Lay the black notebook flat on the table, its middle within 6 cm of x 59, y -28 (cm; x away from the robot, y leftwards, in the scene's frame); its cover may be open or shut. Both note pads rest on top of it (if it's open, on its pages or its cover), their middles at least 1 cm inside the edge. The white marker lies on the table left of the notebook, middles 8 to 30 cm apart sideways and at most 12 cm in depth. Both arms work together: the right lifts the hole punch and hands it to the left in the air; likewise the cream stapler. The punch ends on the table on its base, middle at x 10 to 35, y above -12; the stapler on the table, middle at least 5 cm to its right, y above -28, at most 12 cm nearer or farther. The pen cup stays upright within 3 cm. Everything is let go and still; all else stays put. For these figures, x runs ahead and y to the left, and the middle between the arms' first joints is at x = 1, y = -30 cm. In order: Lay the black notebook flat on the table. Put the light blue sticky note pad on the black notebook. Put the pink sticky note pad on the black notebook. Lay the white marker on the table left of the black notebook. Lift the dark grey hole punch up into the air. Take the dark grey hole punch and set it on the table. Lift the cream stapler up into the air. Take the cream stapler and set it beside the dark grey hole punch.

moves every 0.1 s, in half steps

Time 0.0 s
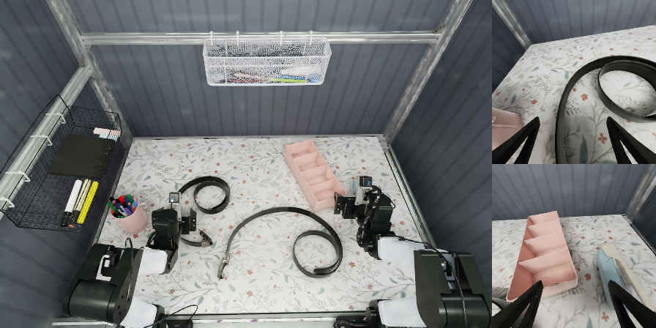C551 R588700382496542590600504502094 L439711374490546588599514504094

L508470496500500500481
L516440492500500500481
L520396490502498497465
L525370494504498495475
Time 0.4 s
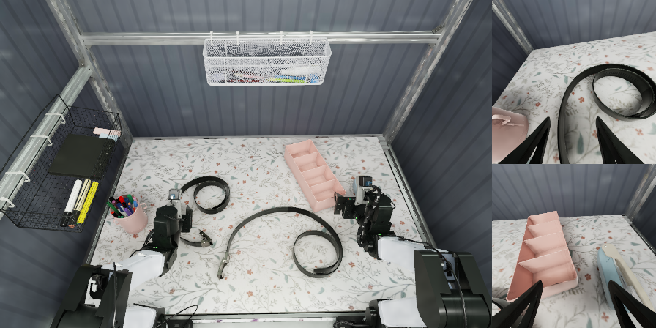C551 R588700382496542590600504502094 L441700373491544589599514503058

L520366487497496488487
L516378479488496483500
L510384475483496479500
L509384472481498475500
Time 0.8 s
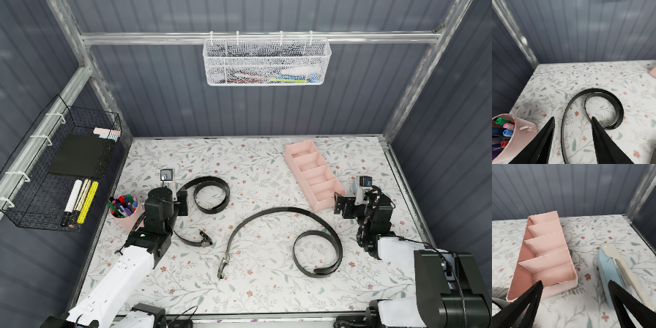C551 R588700382496542590600504502094 L444674373493541591600505505051

L501382466481498475500
L492378461482498474500
L476378456483496477500
L458380453481492478500
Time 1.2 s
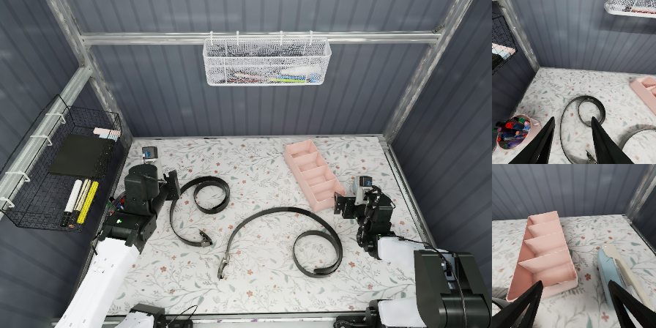C551 R588700382496542590600504502094 L442650370497544590600493507051

L449384448481492483500
L447392447479492484500
L436410446477492485500
L425422443478494483500
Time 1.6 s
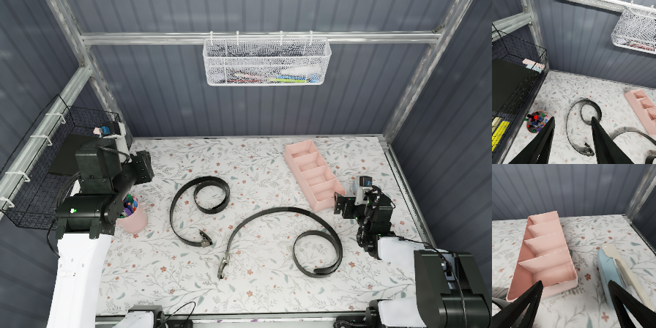C551 R588700382496542590600504502094 L430627365492547588598486516051

L408452442479496484500
L405474442481500485500
L405504447484506485500
L407514456487512485500
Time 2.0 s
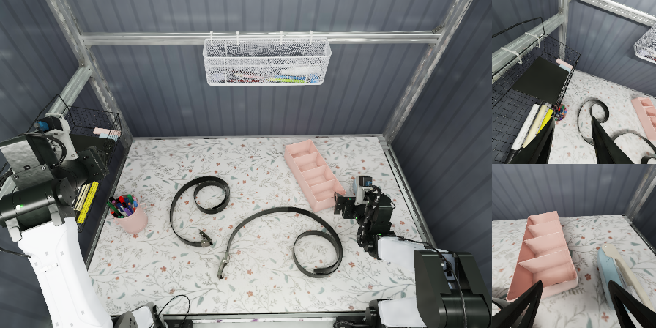C551 R588700382496542590600504502094 L407622356486554583593480529051

L413520466491514485500
L421516475497518488500
L449522494497518490500
L470526507498516493500
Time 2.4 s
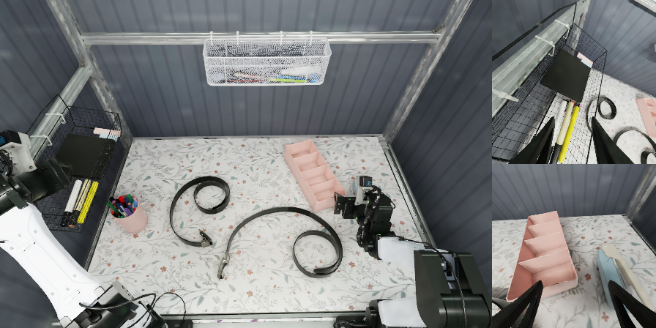C551 R588700382496542590600504502094 L389628352489560579591474532051

L490534523495514496500
L494538528494510498500
L494544531492508497500
L490546535491504498500
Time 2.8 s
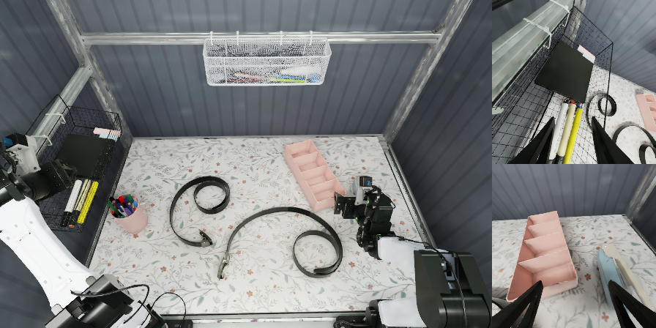C551 R588700382496542590600504502094 L388633355494564577591472530051

L490528525496502502500
L493512515
L495498506
L498494506
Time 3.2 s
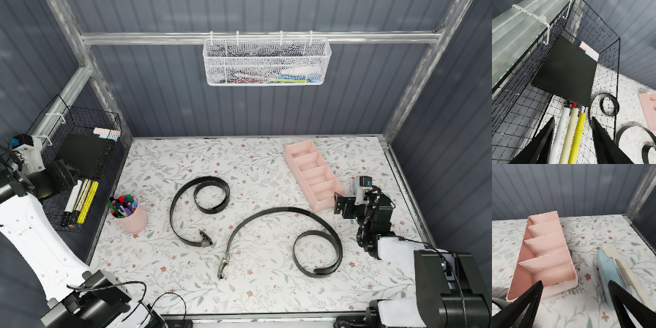C551 R588700382496542590600504502094 L387638358495566575591473530051

L499496504
L500496503
L502498504
L502498504
L500498503
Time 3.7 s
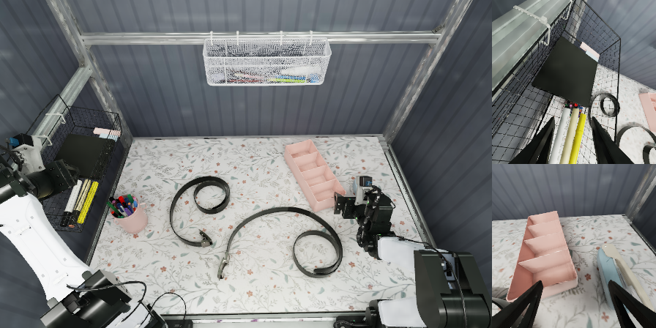C551 R588700382496542590600504502094 L386638358495566575591473530051

L502496504
L502496504
L502496504
L502496504
L503496502
L497508510
L493522515
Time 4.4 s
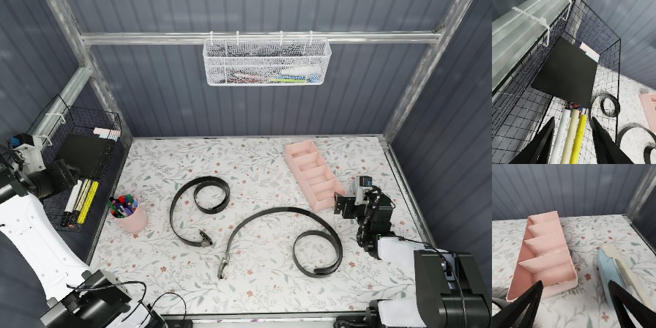C551 R588700382496542590600504502094 L386639358495566575592473530051

L489534521
L485534523
L485524523
L486516522
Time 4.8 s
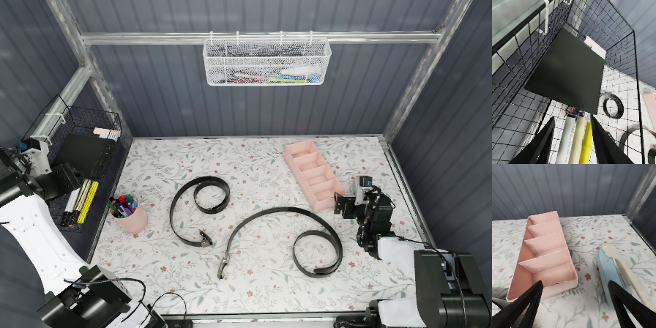C551 R588700382496542590600504502094 L385645361495566575591473530051

L490514520
L491514518
L492514517
L493510520
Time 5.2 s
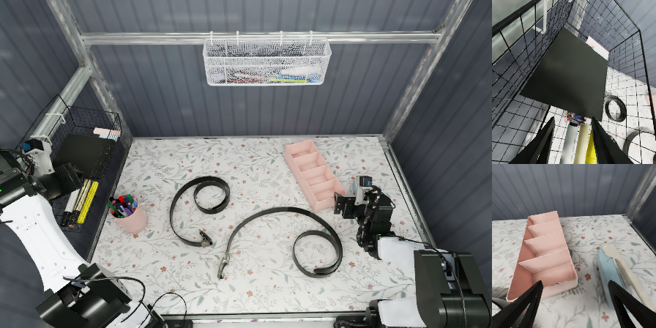C551 R588700382496542590600504502094 L384647363495565575592474530051

L494508521
L495506524
L495504524
L495502524
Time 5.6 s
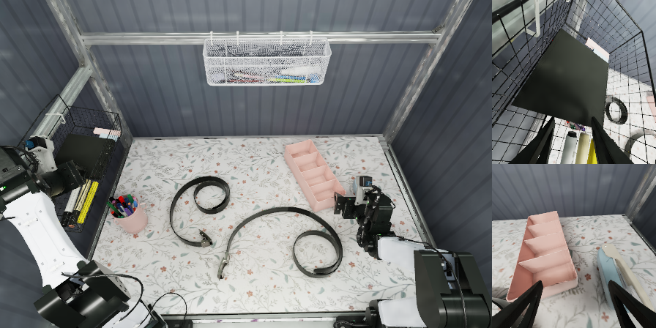C551 R588700382496542590600504502094 L384648366495565576592474529051

L495500516
L494500511
L497494510
L499486512
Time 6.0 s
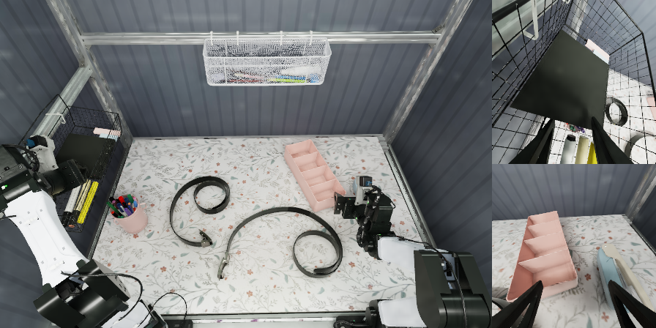C551 R588700382496542590600504502094 L384648367494565576592474530051

L499478514
L502472514
L506464515
L507460513
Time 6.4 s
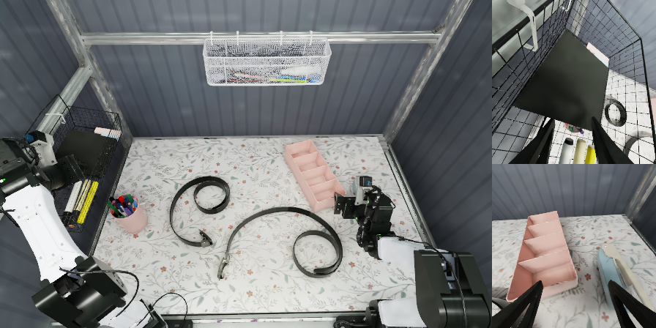C551 R588700382496542590600504502094 L383646369494566575592474531051

L512456514510502500500
L515456514517502501500
L518452516530504503500
L525438517544506506500
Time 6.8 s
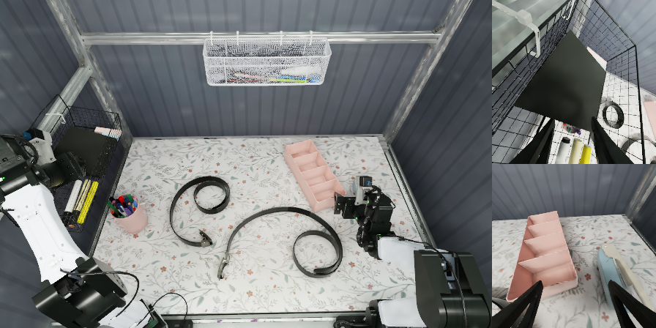C551 R588700382496542590600504502094 L384644369493564577590472532051

L529428518555512507500
L529420518562516508500
L529414518566516503500
L532410517567518501500
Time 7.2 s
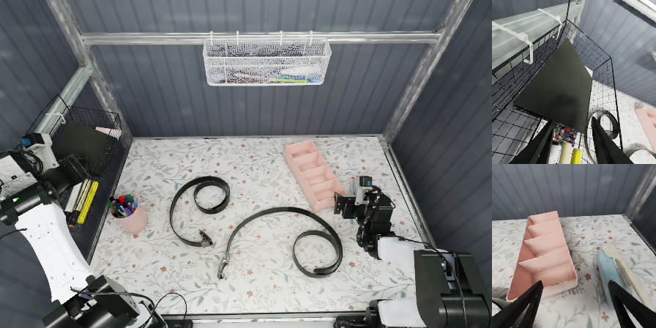C551 R588700382496542590600504502094 L388640370494545589591466523051

L521412529563520500500
L506416535557522501500
L495428542548518504489
L489446544538516504489
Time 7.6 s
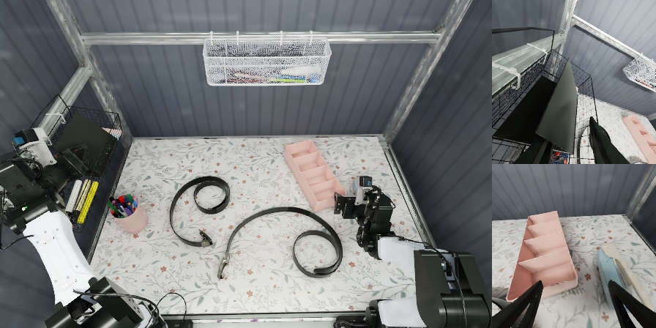C551 R588700382496542590600504502094 L389632375501523597592461508043

L490466543528510504484
L492476540523504503490
L496482525518502503465
L501482516513502503470
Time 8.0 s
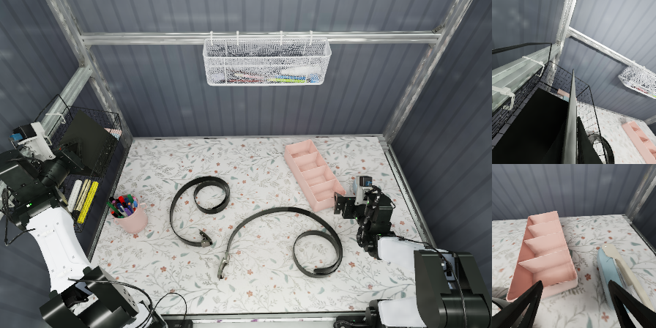C551 R588700382496542590600504502094 L387630380504514599592460502007

L500484507508500503489
L496488505506498505500
L495488506506498502500
L495488506506498502500
L495488506505498504499
L495488506505498504499
L495488496505498504499
L497488488505498504499
L497488480506498502499
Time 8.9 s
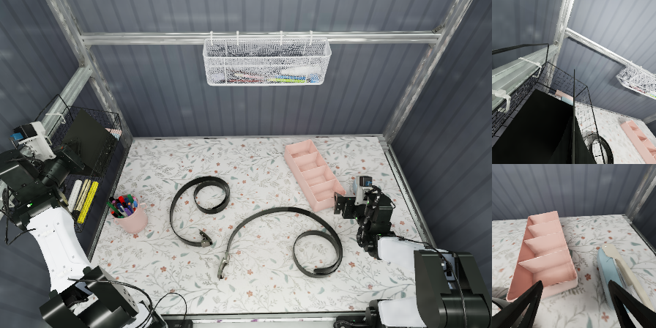C551 R588700382496542590600504502094 L388630380505513599592460501002

L501488473505498504499
L501488476
L501490478
L502488484
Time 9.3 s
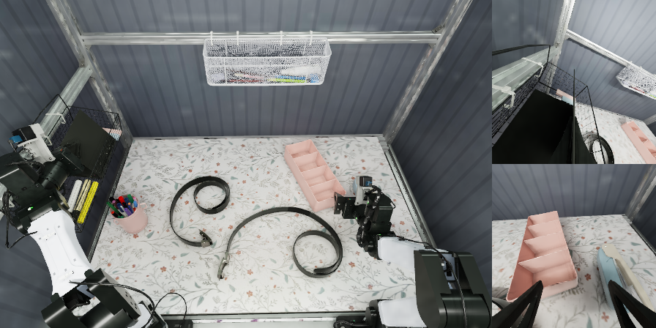C551 R588700382496542590600504502094 L388630379504512599592461501002

L501488486
L501488486
L501488486
L501488486
L501488486
L503488487
L502488491
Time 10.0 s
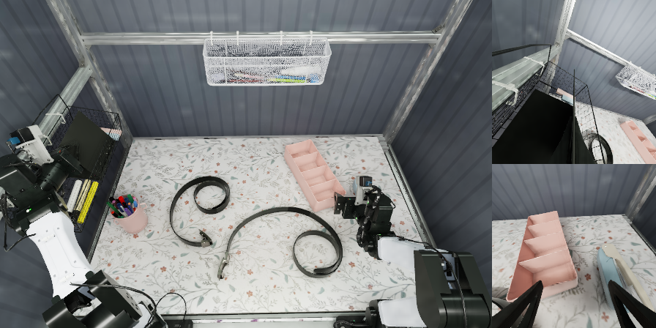C551 R588700382496542590600504502094 L388629377504513599592460501002

L502490497
L501492498
L501492498
L501492498
L503492500
L501492498
L501492498
L501492498
L501492498
L501492498
L503492500
L500480497
L498466496504500505499
L492442497502500507499
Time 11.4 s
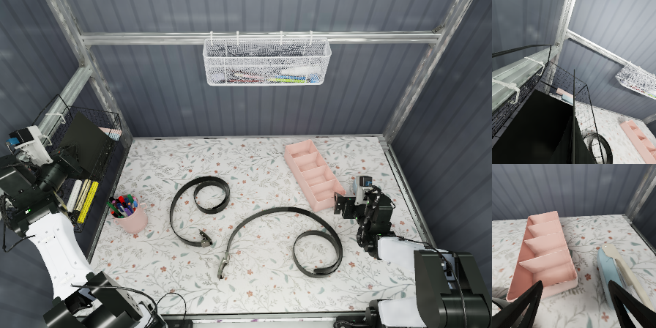C551 R588700382496543590600504502094 L388629376504513599592460501002

L487418497504500508499
L482406501504500508499
L476418505
L477426510498500496499
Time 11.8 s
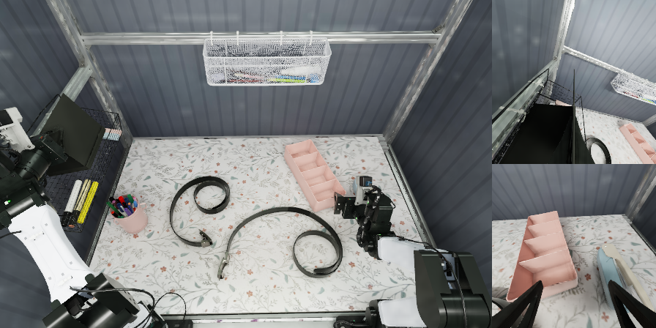C551 R588700382496543590600504502094 L386613375503509600593464501002

L477420510496500492499
L481410511498500483499
L487404510498502476499
L496408515501500463499
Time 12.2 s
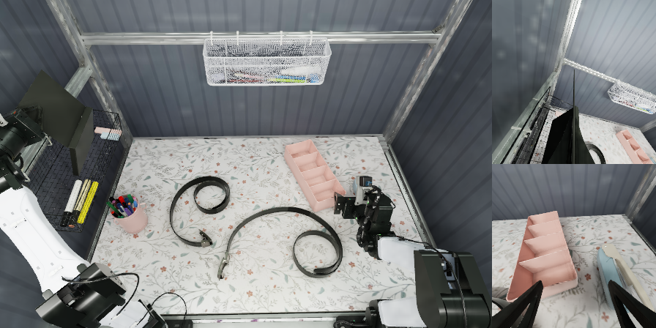C551 R588700382496543590600504502094 L383598376502508600593463502002

L500410520504500452499
L520422526505498448499
L540434530503496447499
L578468537500498454499
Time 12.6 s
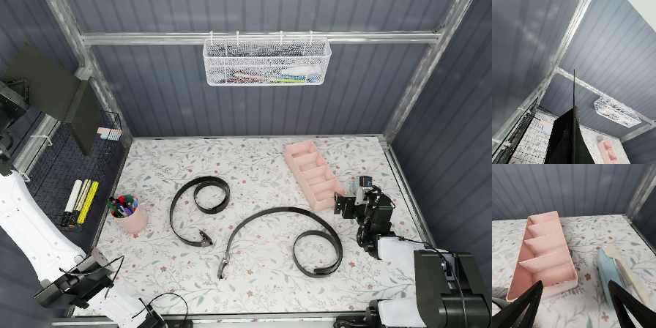C551 R588700382496543590600504502094 L387581378503503600584446499002

L602492541496498462499
L610516541495496471499
L612512535499494482499
L604518535503492492499
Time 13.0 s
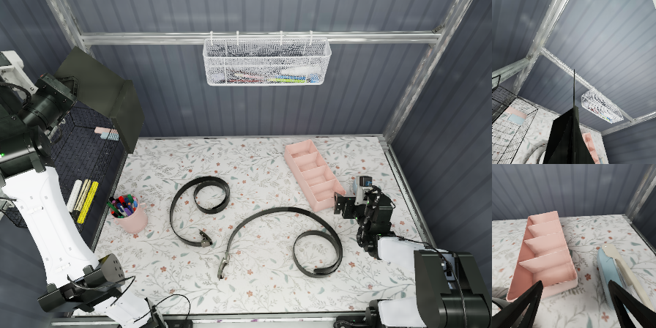C551 R588700382496543590600504502094 L408587385509510599575434500002

L596518539512492501499
L587528547515494507499
L583530553517494508499
L582526558520496510499
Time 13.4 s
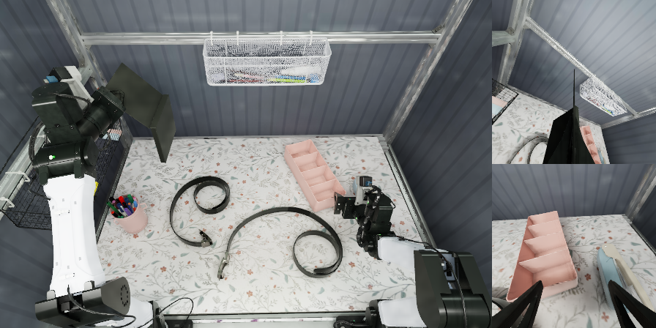C551 R588700382496543590600504502094 L426602392513517598576435501002

L585520557524498511499
L581518555526498512499
L579516555527500511499
L572518558528500509499
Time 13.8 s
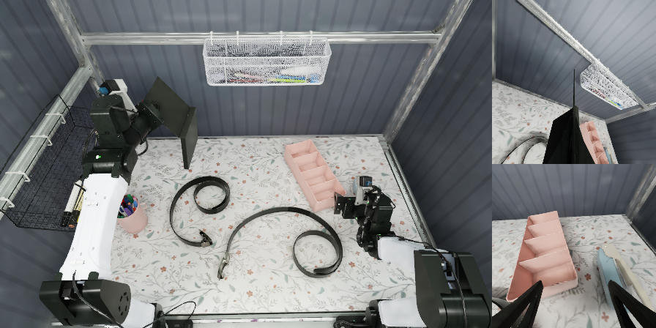C551 R588700382496543590600504502094 L442617400517519597579439499002

L567524564528500509499
L562542573527500508499
L561560582522500507499
L555570583521500506499
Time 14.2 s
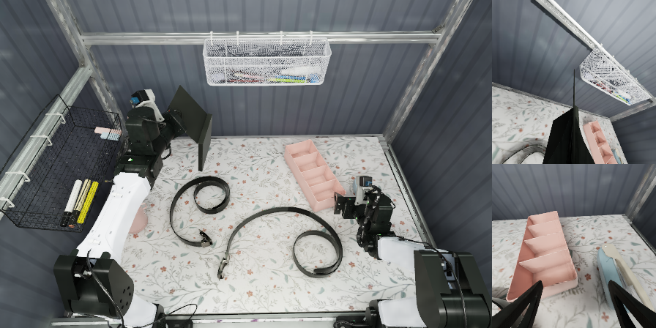C551 R588700382496543590600504502094 L452632409519519596582443495002

L552570583522502504499
L552562580523502503499
L553558579524504501499
L561556572524504501499
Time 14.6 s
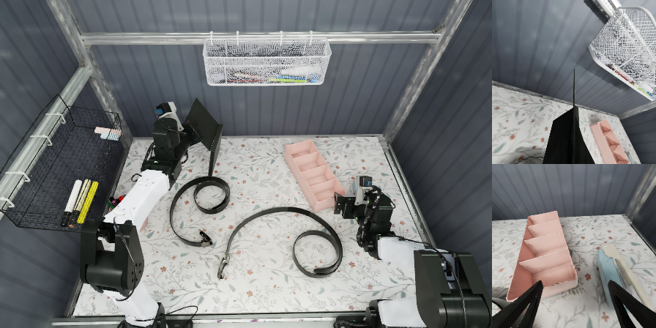C551 R588700382496543590600504502094 L459652420521521596583445494002

L567558567524504501499
L575550547524502501499
L581542532523500500499
L586528513522498497499
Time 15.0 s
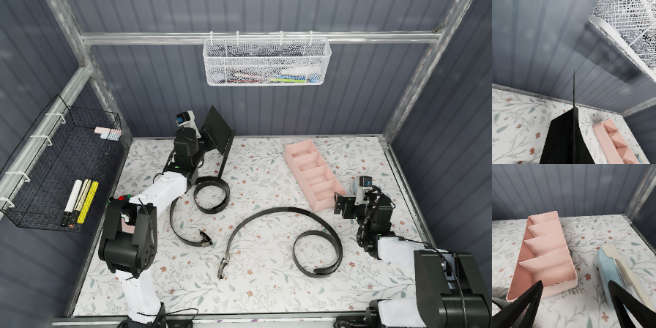C551 R588700382496543590600504502094 L470664426524517595584447488002

L588540504517496498499
L587546499512494497499
L584532496512494497499
L578528497512492497499
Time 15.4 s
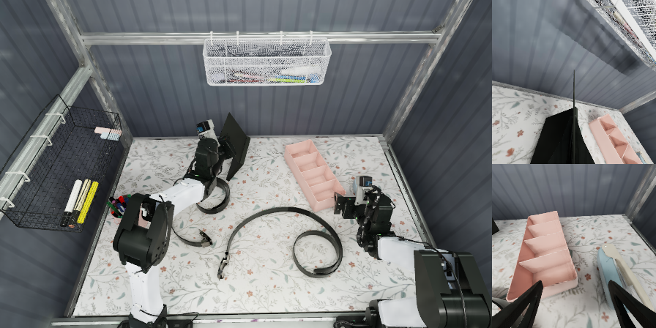C551 R588700382496543590600504502094 L484671424525515595584448486002

L578532497511492496499
L575542497508492496499
L574546496508494496499
L565550497506494495499
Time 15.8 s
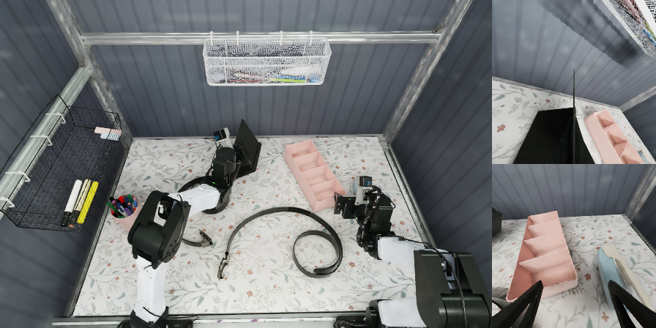C551 R588700382496543590600504502094 L496678422525514596585449485002

L561552499506492495499
L553552500508492493499
L547550501508494493499
L540546503508494493499
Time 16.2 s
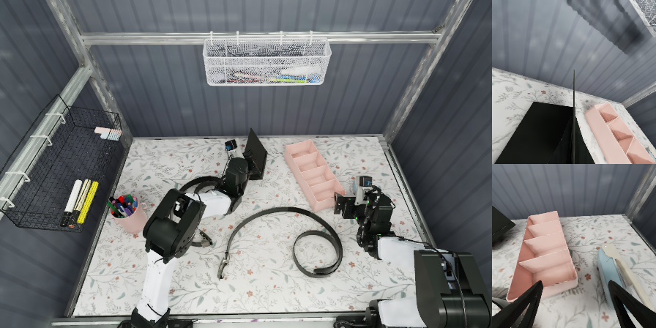C551 R588700382496543590600504502094 L503689420525515596586450486002

L536542505509494492499
L531536506509494492499
L526530505507494490499
L524522505507496490499
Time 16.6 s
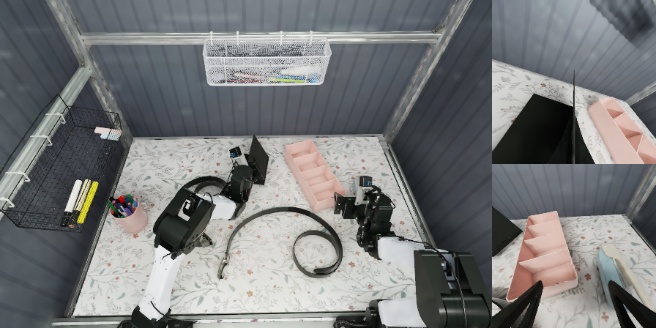C551 R588700382496543590600504502094 L506696420524515596586451487002

L521518506507496490499
L521510506509496492499
L519508505506498492499
L519506505505498494499
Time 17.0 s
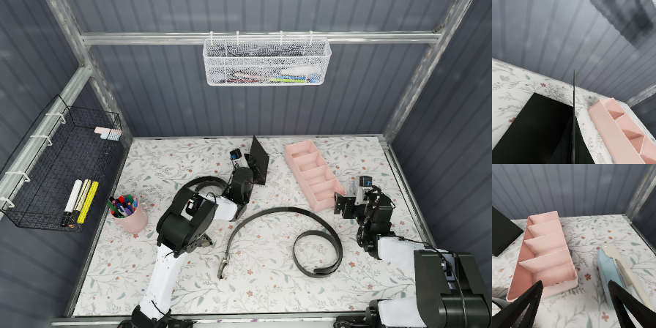C551 R588700382496543590600504502094 L506698420523513596585450487002

L518506503505498494499
L519506502505498494499
L519506502505498494499
L519506502504498495499
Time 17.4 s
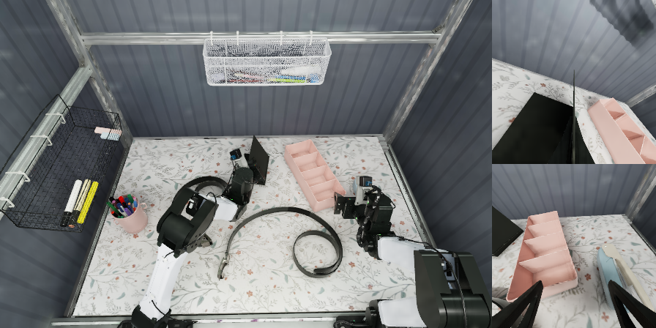C551 R588700382496543590600504502094 L506698420523513597585450487002

L518506503504498495499
L518506503504498495499
L518504503504498495499
L518506503504498495499
L518506503502498494499
L518506503502498494499
L518506503504498495540
L518506503504498495540
L518508503504498495540
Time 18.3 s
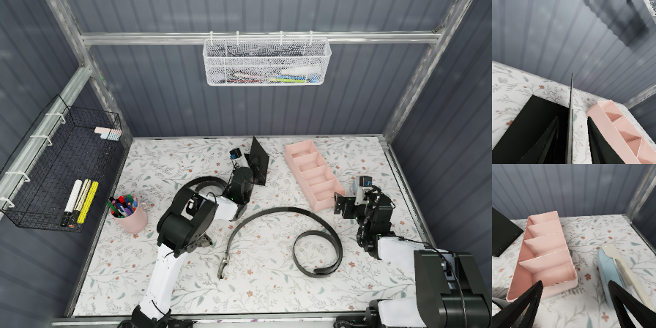C551 R588700382496543590600504502094 L507696421523511597585448486044

L517516501500500497540
L516522499498500499532
L516524499497500498513
L516524499
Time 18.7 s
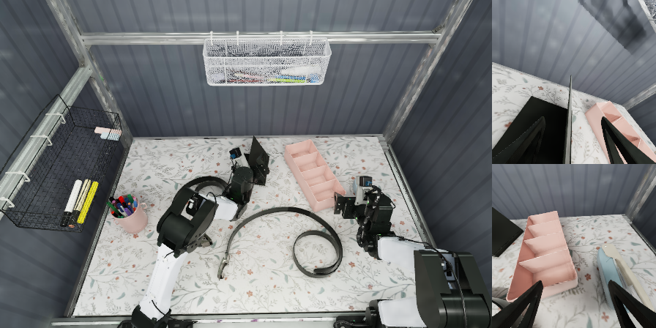C551 R588700382496543590600504502094 L507695421523510597584448485079

L516524499
L516524499
L516524499
L516526499
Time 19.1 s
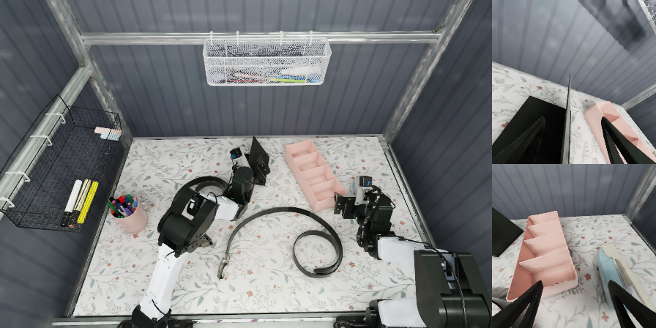C551 R588700382496543590600504502094 L508696421523510597583447485079

L497530498493498510500
L477530497487498517500
L453532499481496528500
L438538495474494538500
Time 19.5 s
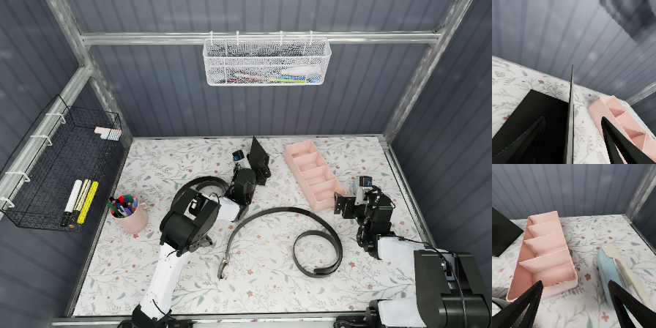C551 R588700382496543590600504502094 L508701420523517596587451488079

L432524500471498544500
L432502506473500545500
L442494506475508546500
L454494505473512548500
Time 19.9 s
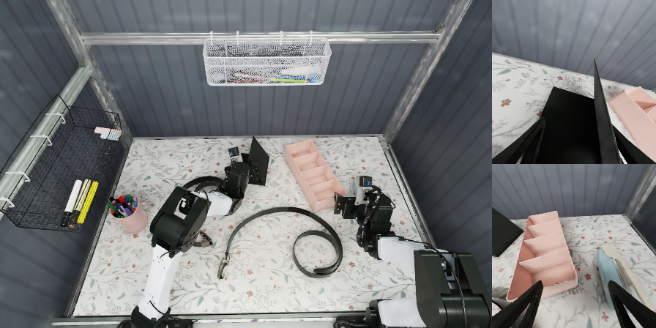C551 R588700382496543590600504502094 L499705422517533593595468494079

L461500505472516549500
L460506502471518551500
L460520502468522551500
L460534500467524550500
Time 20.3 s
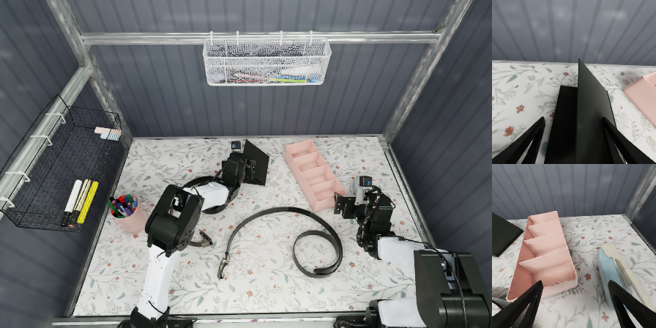C551 R588700382496543590600504502094 L495706424516548586599488488079

L462538501468526548500
L466550499468526548500
L470566497467526546500
L473582492467524540500
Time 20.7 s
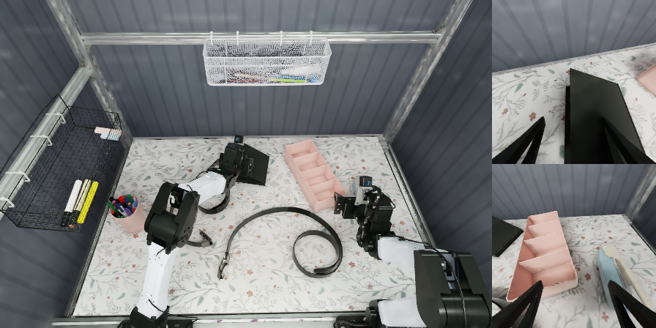C551 R588700382496543590600504502094 L492708427515558580597505478079

L480584487470518532500
L484576485476514525500
L489562489484510518500
L491550495490508513500
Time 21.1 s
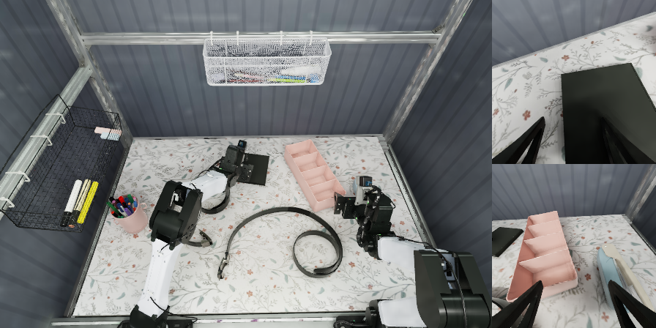C551 R588700382496543590600504502094 L491716426513566574595512472079

L489538494491504508500
L487536490490502507500
L487536487490502507500
L487538487490502507500
L485510486490502507500
L482484484491502505500
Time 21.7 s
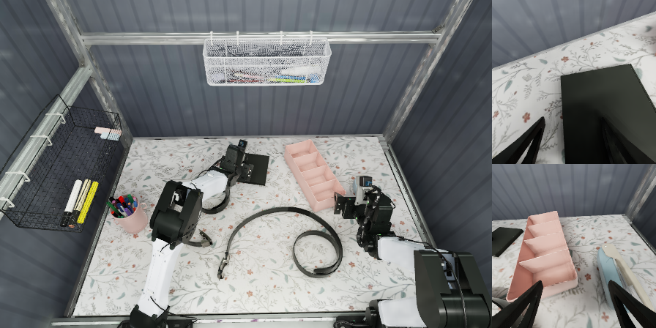C551 R588700382496543590600504502094 L492716427514566574595513471079

L482492484490502507500
L483500482490502507500
L482500484491502505500
L482500484492502507500
